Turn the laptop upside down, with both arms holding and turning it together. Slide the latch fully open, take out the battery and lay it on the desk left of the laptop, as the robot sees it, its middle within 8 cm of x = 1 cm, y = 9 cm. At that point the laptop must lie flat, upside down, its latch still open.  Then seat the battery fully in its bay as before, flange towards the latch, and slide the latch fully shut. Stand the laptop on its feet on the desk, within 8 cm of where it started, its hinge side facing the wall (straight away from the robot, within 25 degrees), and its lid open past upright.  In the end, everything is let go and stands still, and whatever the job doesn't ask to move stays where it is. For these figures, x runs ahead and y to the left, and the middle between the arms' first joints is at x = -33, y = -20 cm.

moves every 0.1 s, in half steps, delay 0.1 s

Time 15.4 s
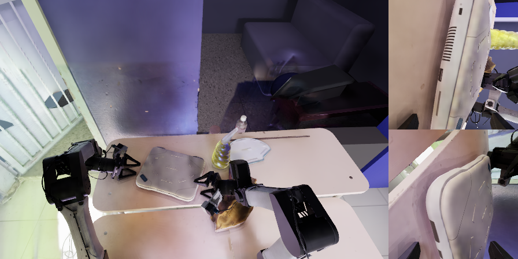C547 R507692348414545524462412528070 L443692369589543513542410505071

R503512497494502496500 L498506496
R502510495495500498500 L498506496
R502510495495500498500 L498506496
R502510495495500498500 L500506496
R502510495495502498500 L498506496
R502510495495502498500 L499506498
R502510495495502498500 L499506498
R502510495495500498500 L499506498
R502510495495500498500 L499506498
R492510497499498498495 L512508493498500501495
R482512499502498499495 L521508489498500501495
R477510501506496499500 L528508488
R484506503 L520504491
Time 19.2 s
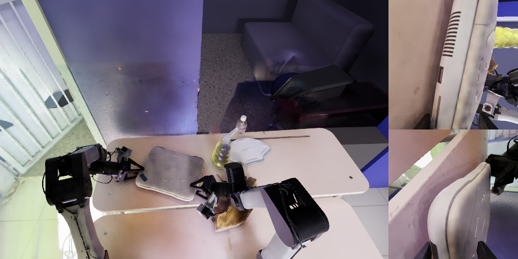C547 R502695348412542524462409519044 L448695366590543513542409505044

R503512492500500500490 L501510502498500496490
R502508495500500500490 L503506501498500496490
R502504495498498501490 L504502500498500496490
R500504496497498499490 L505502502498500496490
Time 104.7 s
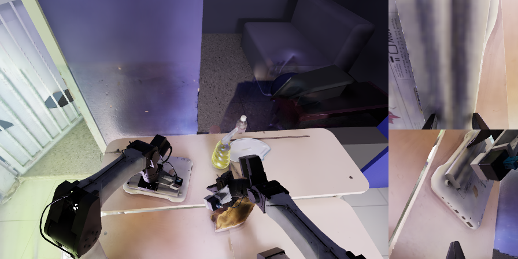C547 R515672337426560530469430564000 L463688346496600507480506402035

L498530510484502503500
L499526509488502503500
L499520509494502501500
L498518510
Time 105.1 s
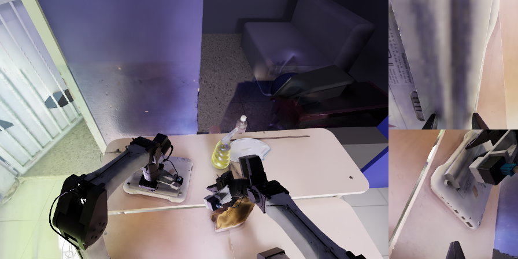C547 R515672337426560530469430564000 L463689346495600503480502402035

L498518510
L498518510
L498518510
L499516509
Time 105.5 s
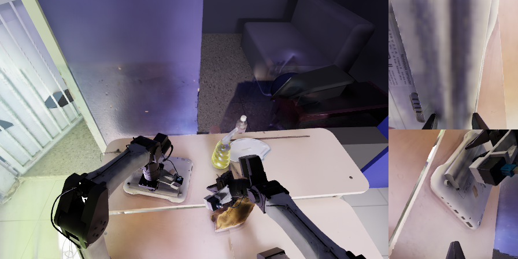C547 R515672337426560530469430564000 L463690346496600500479499402035

L497512508
L497506508
L497506508
L499506507
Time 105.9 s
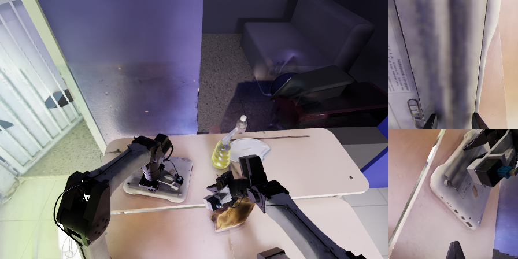C547 R515672337426560530469430564000 L464691346496600499479498402035

L499506507
L499506507
L499506507
L499506507
L499506507
L499506507
L499506507
L498504505
L498502501
L497502499503500503514
L497500497503500503514
L497484499504498498509
L499472503502496495500
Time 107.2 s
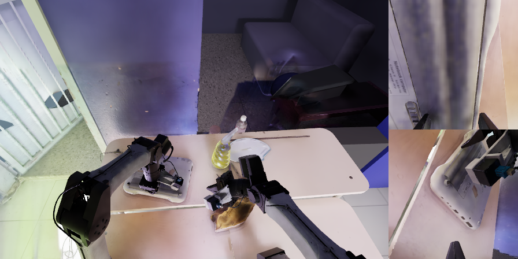C547 R515672337426560530469430564000 L464691346496600499478498402048

L499462503503496492500
L501452502502496488500
L499452503503496492500
L493454505505496496500
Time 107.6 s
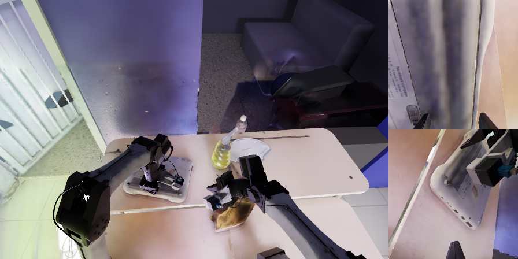C547 R515672337426560530469430564000 L465690346501600498478498402048

L493460503506496498500
L492462501506496499500
L491462504506496499500
L489462505506496499500
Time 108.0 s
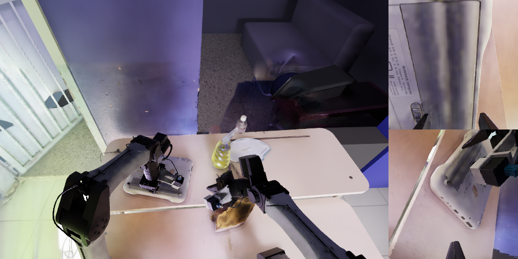C547 R515672337426560530469430564000 L465690345501600497478498403048

L491466504506496499500
L492474501504496500500
L496486500
L496496500
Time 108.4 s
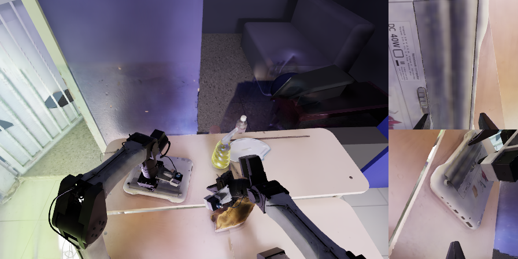C547 R515672337426560530469430564000 L465685346502600500479500402048

hold
L499502503
L499502503
L499502503
L499504503
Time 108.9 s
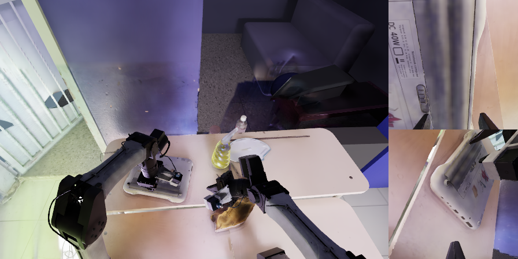C547 R515672337426560530469430564000 L464685346502600499479500402048

hold
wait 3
L510506518513500499495
L516508532526498495495
L523512543534498494492
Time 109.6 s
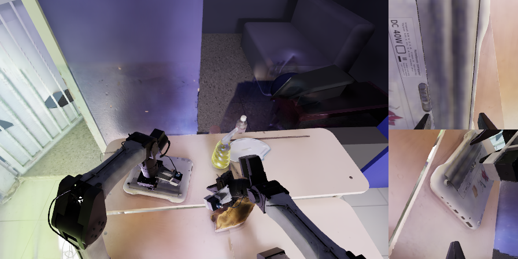C547 R515672337426560530469430564000 L464685348502600503481504402044

L524510540536498493492
L524502540534500492492
L523504534527500493492
L520508526522500495492
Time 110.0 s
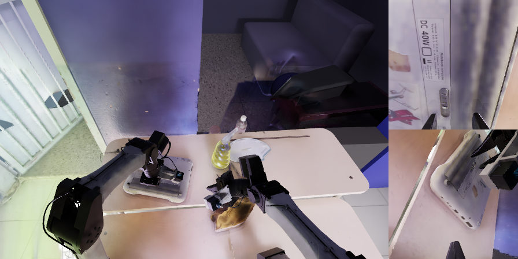C547 R515672337426560530469430564000 L466688353504598518483518403031

L517512519516502496492
L515514509512502497492
L511514506509502496492
L510516502506502498492
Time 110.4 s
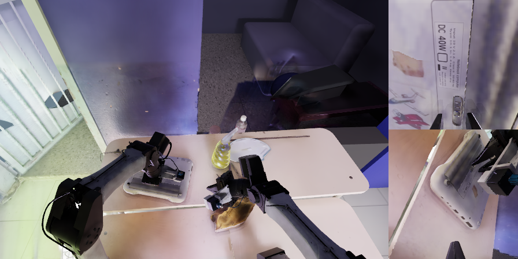C547 R515672337426560530469430564000 L467690355504598521483522404021

L509510501506502498492
L509506501506502498492
L507506497504502498494
L507504497504502498495
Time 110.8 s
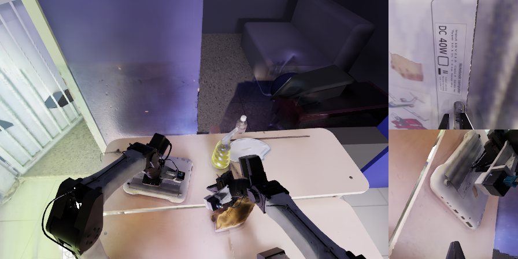C547 R515672337426560530469430564000 L467691355505597522484523404009

L507504495502502499495
L507504495502502499495
L507502495
L506502498
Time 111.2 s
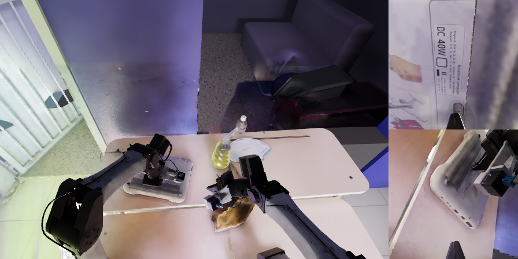C547 R515672337426560530469430564000 L467691355505597524483524404000

L506500498
L504500498500502500506
hold
hold
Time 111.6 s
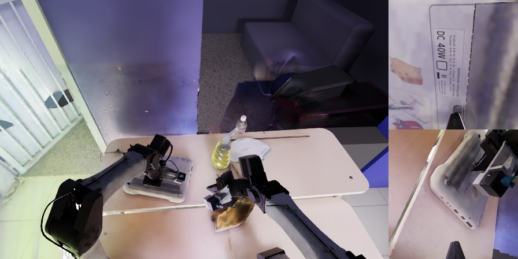C547 R515672337426560530469430564000 L468691355505597524483524405000

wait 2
L496506500
L492510501
L484510503
L477510503
L476510504
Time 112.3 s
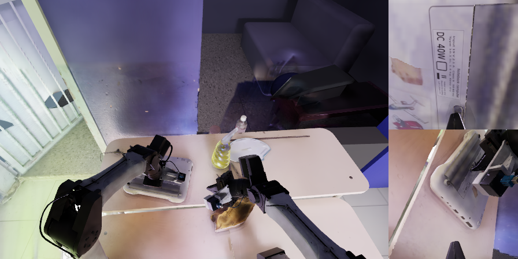C547 R515672337426560530469430564000 L467691355506597525482526405000

L475510502
L475510502
L472510501
L468510503
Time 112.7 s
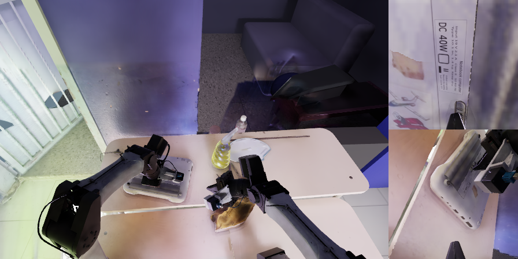C547 R515672337426560530469430564000 L466691356507596526482526405000

L466510502
L471510499
L480510498
L483510496
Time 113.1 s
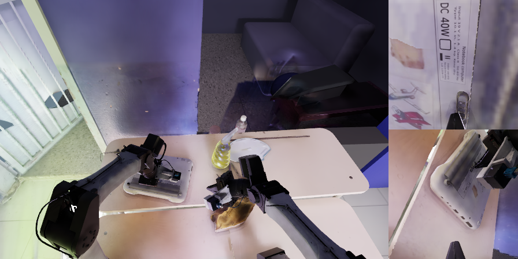C547 R515672337426560530469430564000 L464691357507596526483527405000

L485510496
L485510496
L485510496
L485510496
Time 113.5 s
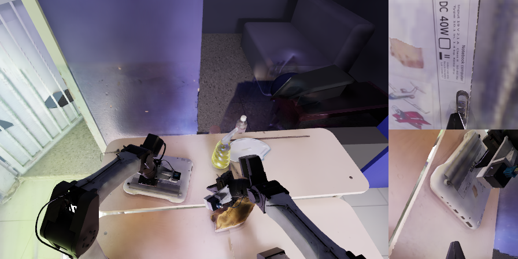C547 R515672337426560530469430564000 L463691357507596526482527405000

L487510495
L491510495
L493510494
L493510494
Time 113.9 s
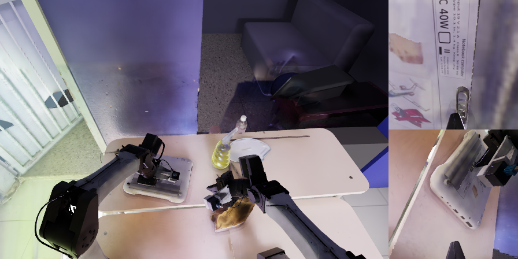C547 R515672337426560530469430564000 L462691357507596526482527405000

L495508493
L495508493
L496508495
L498508494
L498508494
L498508494
L498508494
L498508494
L498508494
L498508494
L498508496
L498478496
L498448496
L498450496
L508452508
L513460516508502494500
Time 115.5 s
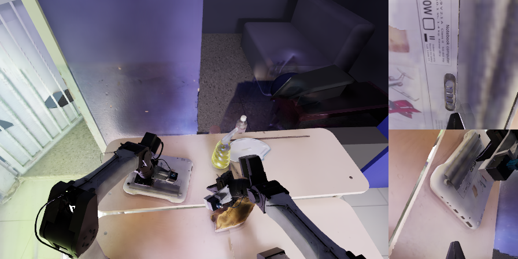C547 R515672337426560530469430564000 L460689354503598519482519404000

L516464522510502493500
L518464527514502492500
L520462531514502492500
L518468527514500492500
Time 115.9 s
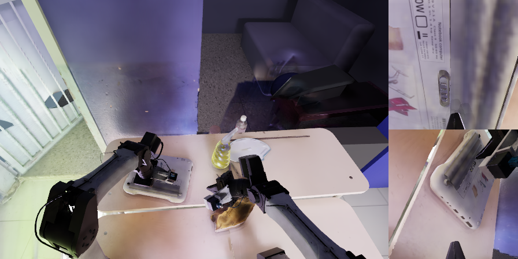C547 R515672337426560530469430564000 L460688354503598519482520404000

L515476520510500493500
L510488509507500495500
L509492505
L509492505
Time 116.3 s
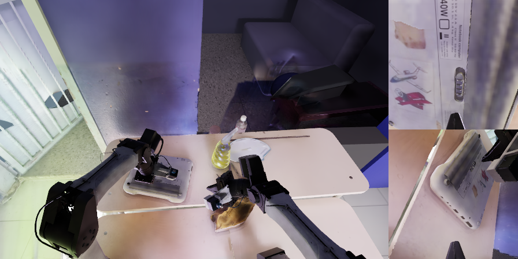C547 R515672337426560530469430564000 L461686356504597522482523404000

L505492502
L504492500
L502492499
L502496499
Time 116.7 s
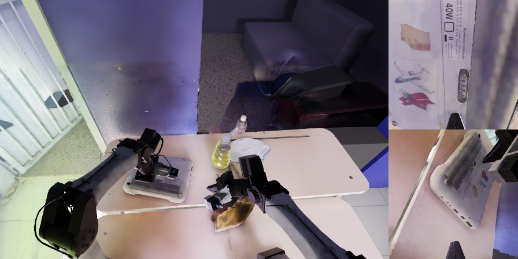C547 R515672337426560530469430564000 L461685356505597524482524405000

hold
hold
hold
L490496498498488490500
L484488498498476479500
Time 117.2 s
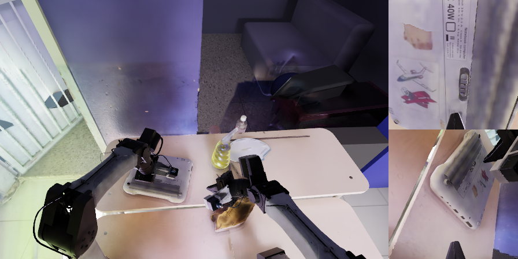C547 R515672337426560530469430564000 L461685356506597524483525405000

L479484496496468471500
L472484495494462466500
L475494491491460465500
L479500487488462462500
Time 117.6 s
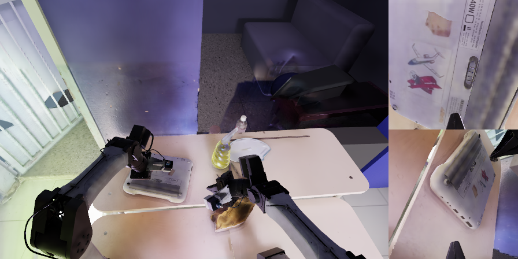C547 R515672337426560530469430564000 L457680357516595527504526404000

L484504487486462462500
L485502489485462461500
R487508505 L485502491485462461500
R472516512503500501500 L485504491483462460500
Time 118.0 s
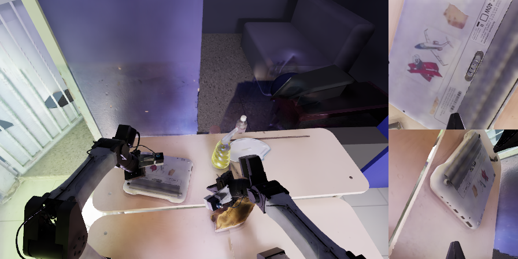C547 R515672337426560530469430564000 L453679357528592527527519406000

R462522518505500502500 L487508490483464460500
R459528522505504502500 L489508489480464458500
R460526528507506501500 L489510489480466458500
R459522531510508502500 L490508491479466457500
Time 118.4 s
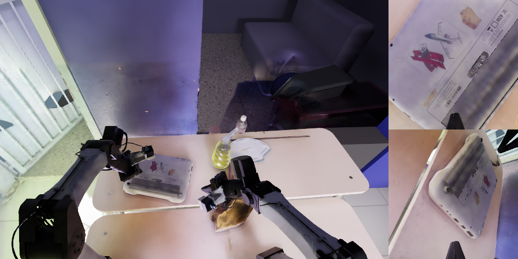C547 R508676338425560528467429563000 L450678356539588527547506412000

R459520532510508504500 L491512493477468457500
R459522532510508504500 L491514493475468456500
R460520534510508504500 L491518493471468458500
R458520533512508503500 L491526493467470458500
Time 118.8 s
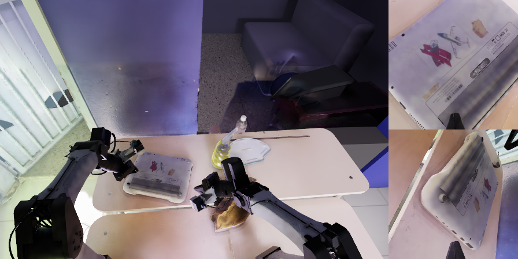C547 R502680341425558530468427561000 L446677357551581529561490422000

R459518532512508503500 L490530491464470457500
R459518532512508503500 L490530491463472455500
R465516530512510503500 L490526491463472455500
R468516527512508503500 L492524492461472456500
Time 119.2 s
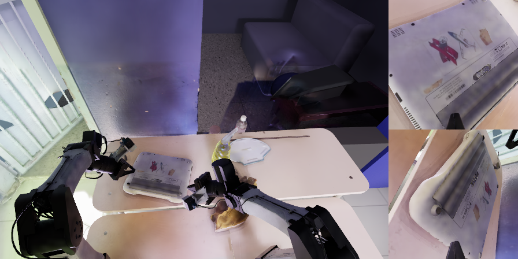C547 R495685345425557533469425558000 L443680358562574527569465437000

R473514523510508504500 L493522494461474456500
R478514520508508503500 L492520497461474456500
R485516515506506504500 L490518498461476456500
R489516511505506502500 L490518498461476456500
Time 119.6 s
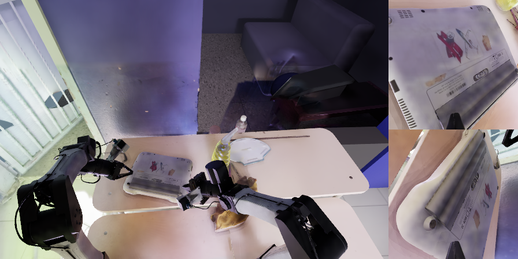C547 R492687346425555536470423556000 L441682358570567525569446451000

R494516507503504503500 L490520498460478456500
R495516504 L490522498460478456500
R497516503 L495524493468484466500
R498516501 L500526489477490477500
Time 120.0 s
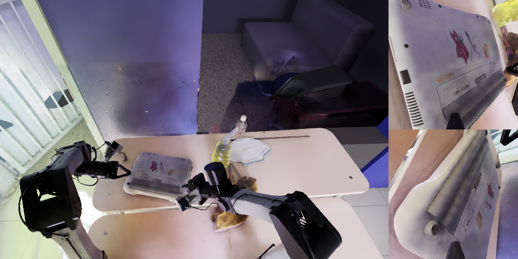C547 R491690347425555536471423556000 L438685359578558523562429468000

R498514501 L505524487487496484500
R496508502 L506522489488498488500
R496508502 L505528487488498488500
R498510501 L504534485489498489500
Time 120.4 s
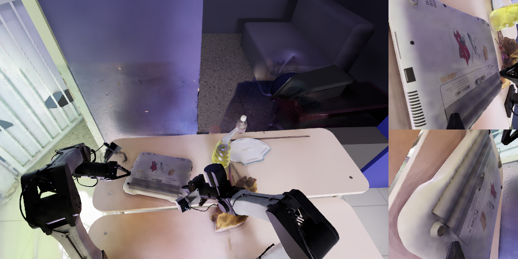C547 R491691347424554536471422556000 L438686359579556523561427470000

R500514500 L504538483489498489500
R500514500 L502540484490498491500
R500514500 L501534487490498491500
R500514500 L502528488492498491500
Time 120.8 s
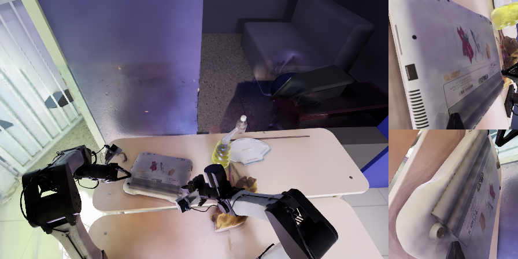C547 R491691347424553537472421555000 L438688358580556523560426471000

R501514497 L502524488492498491500
R501514497 L502524488492498491500
R501514497 L503524486490498491500
R501514497 L503522486490498491500
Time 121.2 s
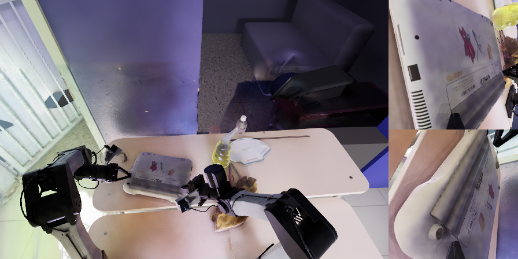C547 R490691347424552538473421554000 L438689358580555523560425472000

R503514497 L503520488491500493500
R503514497 L501510493496500495500
R505514496 L501508493
R505514496496502495500 L501508493
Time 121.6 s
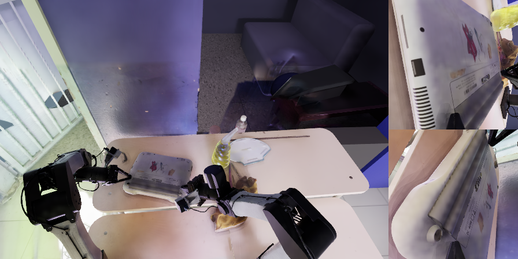C547 R490691347424552539473420554000 L438690358582552523557422474000

R505514496496502495500 L502508495
R504514494496500495500 L502508495
R504514494496500495500 L502508495
R506514493494500496500 L499508494
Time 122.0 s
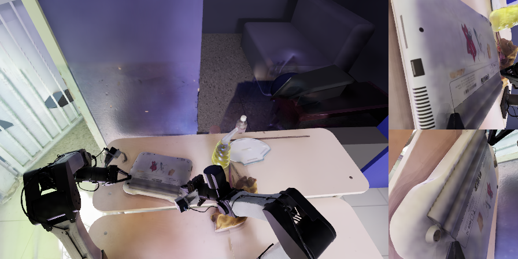C547 R490691348424552539474420554000 L438690358582552523557422473000

R506514493494500496500 L499508494
R506514493494500496500 L500508496
R506514493494500496500 L500508496
R506512493494500496500 L498508494
R506512493494500496500 L498506496
R506512493494500496500 L498506496
R504512494496500495500 L498506496
R504512494496500495500 L498506496
R504512494 L498506496
R504512494 L498506496
R504512494 L498506496
R504512494 L498506496
R504512494 L498506496
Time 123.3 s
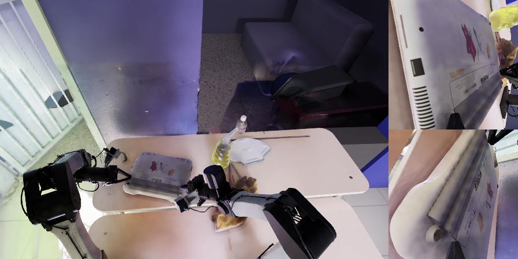C547 R490691347424552540473420553000 L438690357583551524556422473000

R504512494 L498506496
R504512494 L498506496
R503510481500496496500 L496506484
R501508467503494492500 L492506471
R502508460503490492500 L492506447497498503500
R504506453500486496500 L495506422493496505500
R507506449497482497500 L497506406488494507500
R507506449495482498500 L496506404486494508500
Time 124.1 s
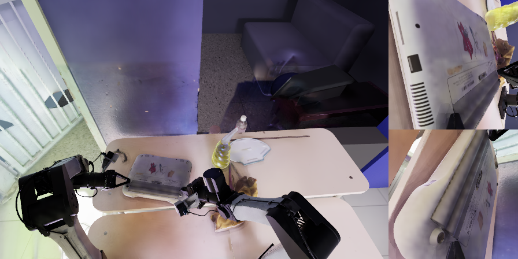C547 R491691344425552540471419551000 L438690350583548528555420475000

R506506454493480499500 L499506416486494508500
R506506458493478499500 L501506426488494507500
R508506462494478501500 L505504430488494507500
R508506462492478501500 L508504431488496507500
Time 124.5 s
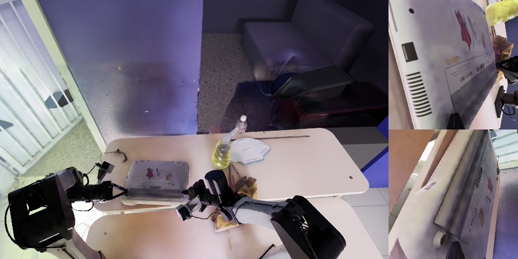C547 R491691341423552536468419550000 L438690340581549531556420480000

R508506464492478501500 L509504433487494505500
R508506464491478499500 L509504433487494505500
R508506464493478499500 L511504434486494504500
R508506464493478499500 L512504432486494504500
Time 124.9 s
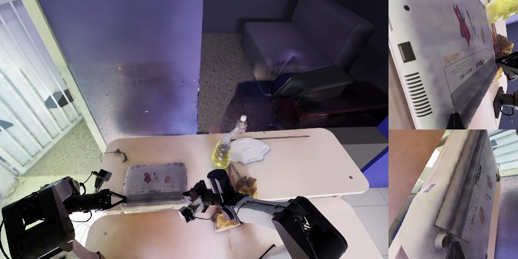C547 R492691339420552531466419548000 L439690332580550535557420484000

R506506463491478499500 L514504431484494504500
R506506463491476499500 L516504430484494503500
R506506463491476499500 L518504429484494503500
R506506463491476499500 L518504429483494501500
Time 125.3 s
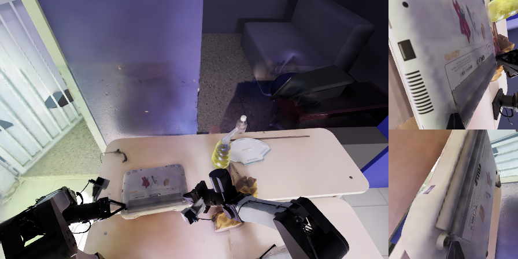C547 R493691338418552526463419546000 L439690326577550539558419489000

R503506466491480499500 L515502444483498501500
R502504469491484499500 L515502459486502502500
R506486484491488499500 L499488483488504503500
R510468498489488500500 L487474499491504504500
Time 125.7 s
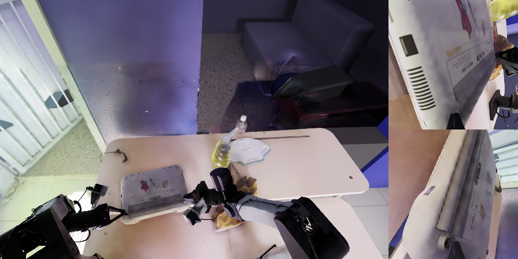C547 R493691337418552522461420545000 L440690321576551540557418493000

R517466504493486503518 L477472501486496497518
R519462509501482508518 L472470505485484491518
R516464513510482513530 L467470510490474487529
R513462516516480517518 L462476512492468491518
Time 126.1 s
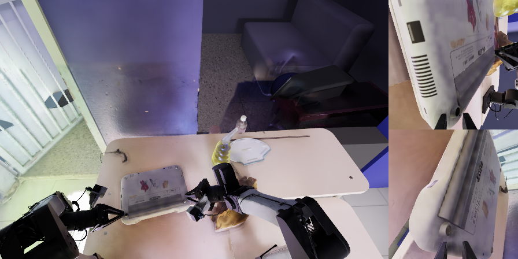C547 R498691337418555515458424549030 L437690318577554535555417507030

R506456519521478519527 L466470517494466485527
R503454523523480518518 L471468519497468484518
R498444525526480521510 L476468519497470484510
R497440528526482521518 L476466521500470485519
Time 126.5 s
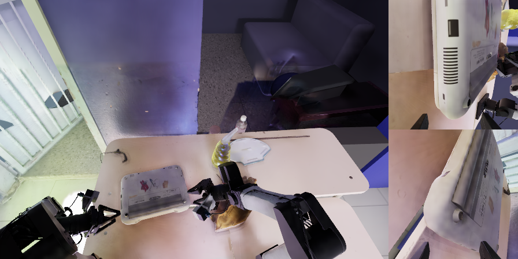C547 R500692338416553511457423547052 L434691318575553539550416519052

R497440529526482521518 L476466521500470485518
R499442529526482521510 L474466520500470485510
R495444524526484519500 L481466521503474486500
R493448518522488517500 L486466523506480489500
